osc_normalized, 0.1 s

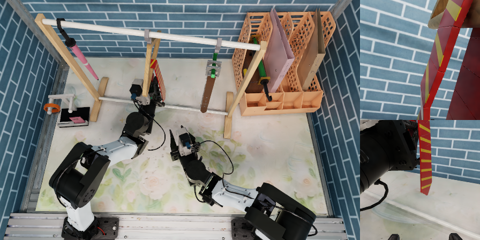R 318 -4 183, 92 38 -5, 38 -93 0, 39. L 490 85 240, 96 -14 22, -20 -94 26, 21. Camera 53 -17 922, 38 0 -92, 1 -100 0

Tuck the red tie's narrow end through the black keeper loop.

[0.000, 0.000, 0.000, 0.000, 0.000, 0.000, 0.12, 0.002, 0.000, -0.004, -0.001, 0.003, 0.004, 1.00]
